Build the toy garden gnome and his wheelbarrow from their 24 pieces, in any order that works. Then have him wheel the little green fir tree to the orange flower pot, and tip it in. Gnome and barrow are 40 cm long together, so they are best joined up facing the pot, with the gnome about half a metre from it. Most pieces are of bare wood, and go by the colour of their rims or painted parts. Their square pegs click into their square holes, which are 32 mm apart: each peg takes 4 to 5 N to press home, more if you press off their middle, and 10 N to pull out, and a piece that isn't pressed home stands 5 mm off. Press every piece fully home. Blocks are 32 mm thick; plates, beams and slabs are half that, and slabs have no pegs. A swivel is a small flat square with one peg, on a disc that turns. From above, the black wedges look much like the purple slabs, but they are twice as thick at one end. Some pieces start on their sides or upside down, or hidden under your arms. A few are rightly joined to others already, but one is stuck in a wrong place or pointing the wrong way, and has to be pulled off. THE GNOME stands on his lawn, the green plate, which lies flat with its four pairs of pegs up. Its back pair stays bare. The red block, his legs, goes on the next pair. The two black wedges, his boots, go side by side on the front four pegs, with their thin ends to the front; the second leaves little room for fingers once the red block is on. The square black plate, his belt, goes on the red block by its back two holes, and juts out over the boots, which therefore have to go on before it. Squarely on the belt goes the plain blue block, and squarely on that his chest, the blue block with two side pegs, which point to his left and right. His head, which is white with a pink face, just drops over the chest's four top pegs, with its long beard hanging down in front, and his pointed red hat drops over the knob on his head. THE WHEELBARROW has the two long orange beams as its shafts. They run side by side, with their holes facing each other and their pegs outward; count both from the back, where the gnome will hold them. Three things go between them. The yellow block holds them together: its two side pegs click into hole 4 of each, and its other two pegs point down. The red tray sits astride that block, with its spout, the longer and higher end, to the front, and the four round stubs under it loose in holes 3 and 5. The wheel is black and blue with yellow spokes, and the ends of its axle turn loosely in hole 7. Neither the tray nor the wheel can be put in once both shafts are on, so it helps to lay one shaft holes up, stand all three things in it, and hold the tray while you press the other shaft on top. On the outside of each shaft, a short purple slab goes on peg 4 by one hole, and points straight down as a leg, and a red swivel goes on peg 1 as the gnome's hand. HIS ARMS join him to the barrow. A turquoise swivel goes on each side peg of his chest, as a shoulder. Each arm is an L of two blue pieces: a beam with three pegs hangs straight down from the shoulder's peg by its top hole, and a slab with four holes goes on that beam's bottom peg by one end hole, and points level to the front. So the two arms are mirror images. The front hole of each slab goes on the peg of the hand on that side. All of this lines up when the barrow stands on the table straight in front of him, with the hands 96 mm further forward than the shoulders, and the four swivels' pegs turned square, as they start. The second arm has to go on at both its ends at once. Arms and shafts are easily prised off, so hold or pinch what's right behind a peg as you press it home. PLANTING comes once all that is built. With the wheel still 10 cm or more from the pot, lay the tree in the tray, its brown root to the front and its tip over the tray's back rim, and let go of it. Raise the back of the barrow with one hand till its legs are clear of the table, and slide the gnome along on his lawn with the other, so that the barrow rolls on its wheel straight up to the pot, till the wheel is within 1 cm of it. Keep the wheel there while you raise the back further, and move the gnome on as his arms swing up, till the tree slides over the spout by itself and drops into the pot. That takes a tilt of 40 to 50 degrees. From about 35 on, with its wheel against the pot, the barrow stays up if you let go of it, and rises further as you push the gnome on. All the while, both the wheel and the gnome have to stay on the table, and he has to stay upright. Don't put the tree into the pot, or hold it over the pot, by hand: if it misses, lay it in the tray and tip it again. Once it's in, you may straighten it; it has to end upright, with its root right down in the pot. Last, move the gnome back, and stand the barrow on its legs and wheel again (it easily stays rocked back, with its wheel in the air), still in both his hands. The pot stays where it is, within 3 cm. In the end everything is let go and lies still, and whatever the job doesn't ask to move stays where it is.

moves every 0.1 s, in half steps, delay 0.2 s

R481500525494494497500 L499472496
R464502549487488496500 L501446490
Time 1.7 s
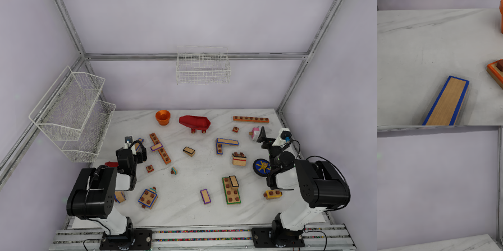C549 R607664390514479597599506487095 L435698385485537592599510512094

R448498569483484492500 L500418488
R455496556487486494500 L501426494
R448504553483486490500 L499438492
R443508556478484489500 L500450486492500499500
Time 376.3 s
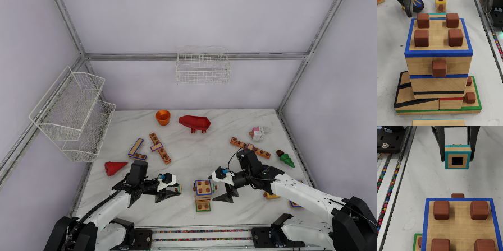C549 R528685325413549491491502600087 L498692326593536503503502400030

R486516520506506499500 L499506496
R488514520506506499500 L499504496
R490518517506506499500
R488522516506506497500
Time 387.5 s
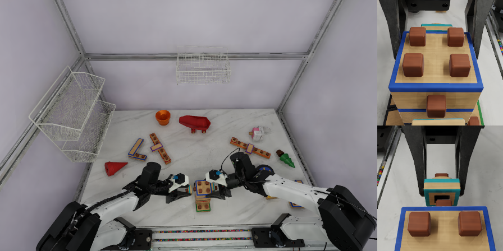C549 R523690328413549495494499600063 L509693325592539504504500400030

hold
hold
hold
L502500500
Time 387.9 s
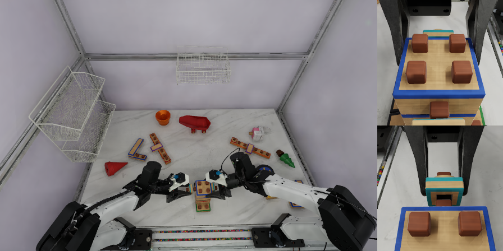C549 R523690328413549495494499600063 L509692326592539504504501400030

L504498499
L506498499
L506500499
L504500501
L504500503
L504498503
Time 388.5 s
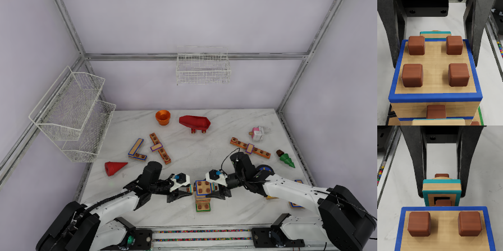C549 R523690328413549495494499600063 L510692325592539503503502400030

L504496503502500498490
L504492503
L506490503503500496490
L506492503
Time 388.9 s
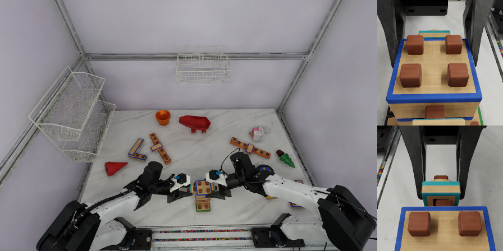C549 R523690328413549495494499600063 L510692325592539503503502400030

L505492505
L505492505
L504492503
L505492505
L505492505
L505492505
L504492503
L505492505
L504492503
L504492503
L501494508
L498496512502498498490
L496496513
L499494508
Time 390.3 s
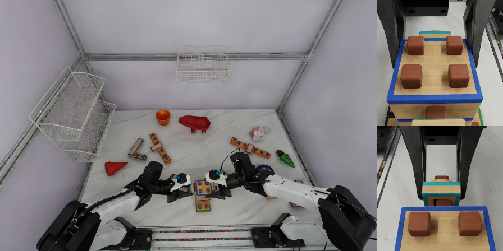C549 R524690328413549495494499600063 L510692325592539503503501400030

L499494508
L502494504
L506490501501502496490
L506490501
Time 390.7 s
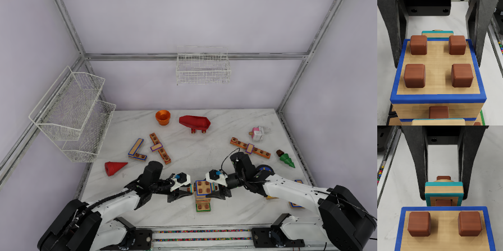C549 R524690328413549495494499600063 L510692326592539503503501400030

L504490503
L502490504
L503490506
L502490504
L502490504
L504490503
L502490504
L502490504
L502490504
L502490504
L502490504
L504490503
L504490501
L502490502
L498488502502498498490
L500488502
L500488500
L504488499504502498490
L506488497
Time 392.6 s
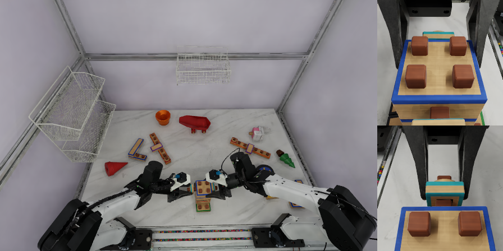C549 R524690328413549495494499600063 L510692326592539503503501400030

L506488497
L504488499
L504488499
L504488499
L504488499
L504488499
L502488502
L502488502
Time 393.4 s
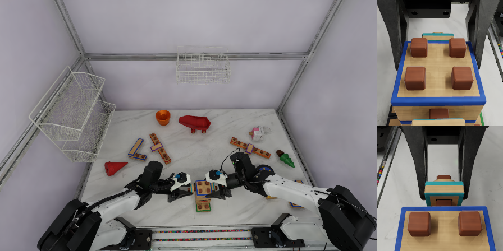C549 R524690328413549495494499600063 L510692326592539503503501400030

L502490502
L502490502
L502490502
L502490502
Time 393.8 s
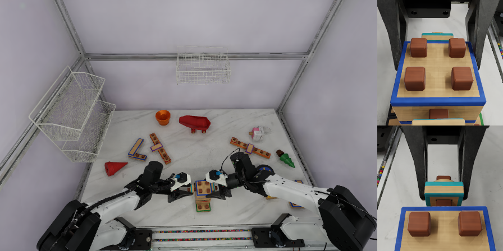C549 R524690328413549495493499600063 L510692326592539503503501400030

L502490502
L502490502
L502490504
L502490504
L502490504
L502490504
L502490504
L502490504
L502490504
L502490504
L502490504
L502490504
L502492504
L504492501508502497490
L506492499512502496490
L506492499512500496490
L506492501510500497490
L504494503505500495490
L503494506501500494490
L506494503503500494490
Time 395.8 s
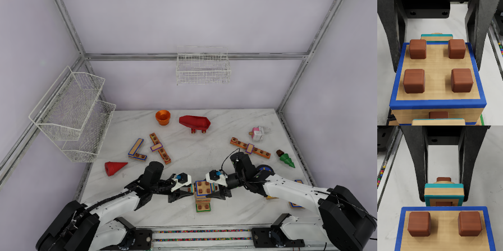C549 R524690328413549495493498600063 L511692325592540504504502400030

L508494501503502496490
L510494501505502495490
L510494503505502495490
L508494503505502495490
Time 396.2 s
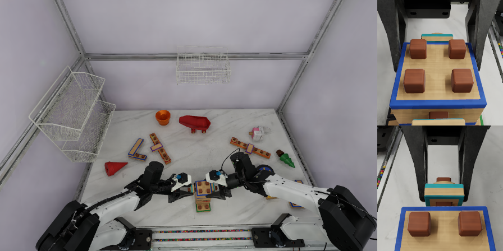C549 R524690328413549495493498600063 L511692325592540504504501400030

L508494503505502495490
L508494503505502495490
L506494503505502495490
L506494501505502493490
L506494503505502493490
L506492503505502493490
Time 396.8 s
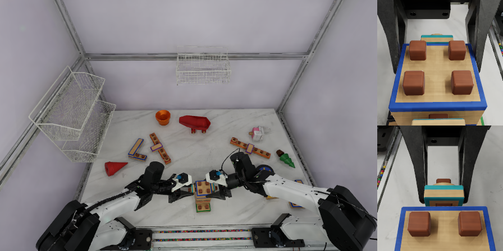C549 R524690328413549495493499600063 L511692325592540504504501400030

L506492503505502495490
L506492501505502495490
L506492501505502495490
R492488501505496505490 L512484500507504491490
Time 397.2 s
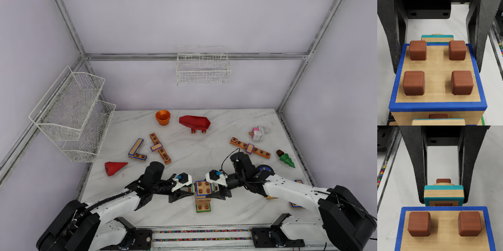C549 R524690328413549495493499600063 L511692325592540504504501400030

R484476500507492511490 L518476502509506489490
R478466499510490515490 L524470501512508486490
R472456500512488519490 L530462500514510484490
R474456499512488519490 L529462502514510484490
R476458501512490519490 L525462503514510484490
R476458501512490519490 L523464503514508484490
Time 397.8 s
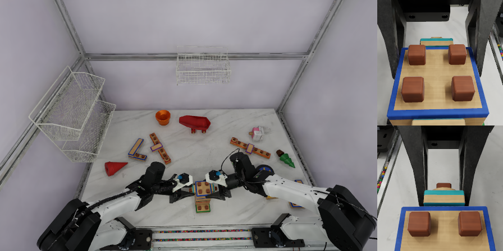C549 R523690327413549494493499600063 L512692325592539504503501400030

R476458501514490518490 L523464503514508484490
R476458501514490518490 L523464503514510486490
R476458501514488518490 L523464503514510486490
R476458501514488518490 L523464503514510486490
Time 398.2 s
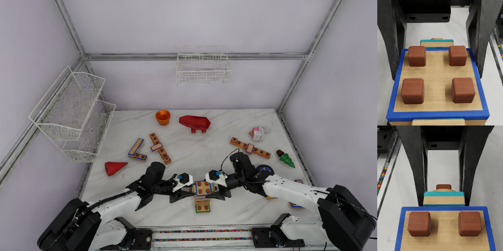C549 R523690327413549494493500600063 L512692325592539504504501400030

R476458501514488516490 L523464503514510486490
R482468502512492513490 L518470502513508488490
R486474504509494511490 L514476502509506491490
R488480504509496509490 L512482502507504493490
R488480504507496507490 L512482502507504493490
R493484505507496505490 L510486501505504493490
R497490504506498503490 L506490501503502496490
R499496506504500501490 L504494501502502498490
R503500506502500500490 L502498500500500500490
R503500506 L502498500
R503500506
R503500506
R503500506
R503500506
R503500506
R503500506
R503500506
R503500506
R503500506502502498526 L502498500500500500526
R503500506502502498526 L500500500500500500526
R503500506502500500522 L500500500500500500522
R495482509507498507500 L491528493493500505500
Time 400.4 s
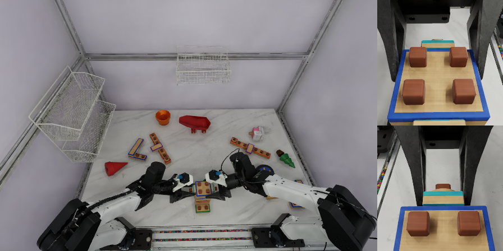C549 R524692327414550494494501600076 L513690326592538504504503400044

R489470511511496511500 L484552486485498512500
R488466514514496512500 L482558484482498514500
R488466514514496512500 L480562484480496517500
R486464514514496514500 L480564484480496517500
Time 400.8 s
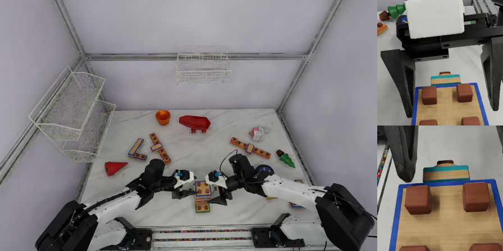C549 R525695326416554493496505600087 L515684327595532506502510401055

R486464514514496514500 L480564484480496517500
R485462512514496514500 L480564484480496517500
R494452513512496515500 L468554488480496519500
R504440514510494517500 L457546491478494519500
R517418520512496517500 L435518484480496517500
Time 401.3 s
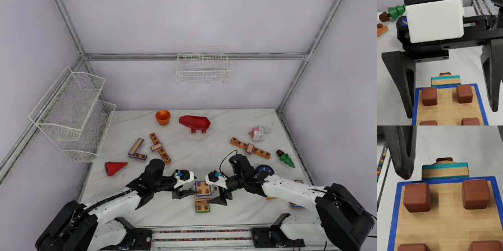C549 R525695326417555494496505600087 L515684327595532505502510400055

R525392525514494518500 L419490480484498514500
R512378545516494518500 L436500476484500514500
R499382557516494516500 L461530467478504515500
R484402567512494513500 L480562466470506518500
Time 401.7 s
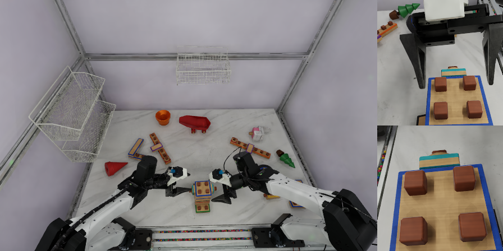C549 R530691328417556495498506600087 L507677329594532510507512401055

R477420574509496511500 L482564472472502516500
R473430576509498511500 L485556480477502513500
R473428584513498510460 L488548481481500510500
R474428592515500510460 L488546483481500510500
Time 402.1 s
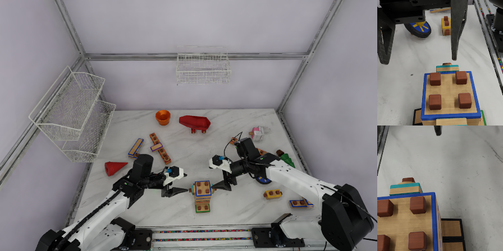C549 R529682338418557496500506600087 L505677327594534507504508400055

R476428594517502510461 L488546483481500510500
R478436596517502508482 L488546485481500510500
R481442599517504506491 L488546485481500510500
R481444599517504506500 L488546485483500512500
